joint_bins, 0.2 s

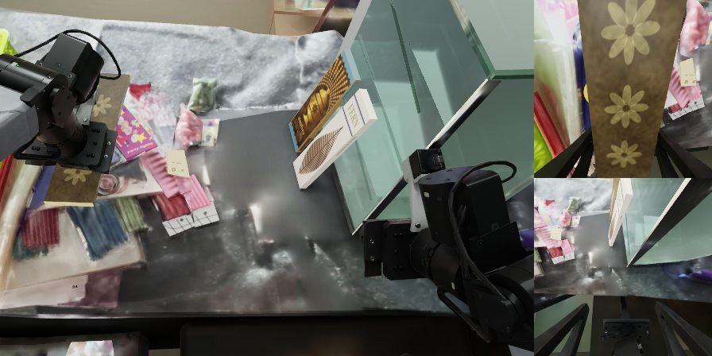R joints 20 54 76 -81 13 14, 193 -275 268, 54 -3 -84, 4 -100 6, 91. L joints -22 108 95 -66 0 -14, 373 167 123, 17 -5 -98, -14 -99 2, 73. Camera -11 3 830, 44 -17 -88, -6 -99 15

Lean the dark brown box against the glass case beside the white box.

128 128 128 128 128 128 255 113 122 118 157 139 134 145
